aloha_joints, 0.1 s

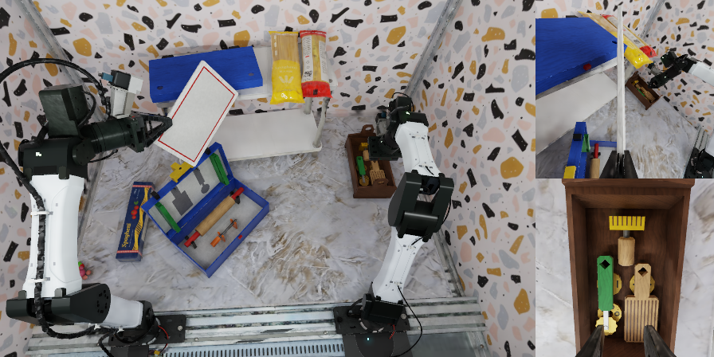R joints -12 122 110 -63 -3 -9, 465 -396 116, 27 0 -96, -5 -100 -1, 34. L joints 1 86 110 -57 51 2, 351 181 437, 54 -77 -33, -66 -63 40, 5. Camera -121 -12 949, 53 -3 -85, -5 -100 0
[0.013, 1.493, 1.916, -0.993, 0.886, 0.029, 0.05, -0.218, 2.126, 1.920, -1.104, -0.055, -0.162, 0.36]

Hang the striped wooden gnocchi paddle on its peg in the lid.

[0.015, 1.496, 1.926, -1.002, 0.896, 0.045, 0.00, -0.218, 2.129, 1.928, -1.117, -0.049, -0.163, 0.37]
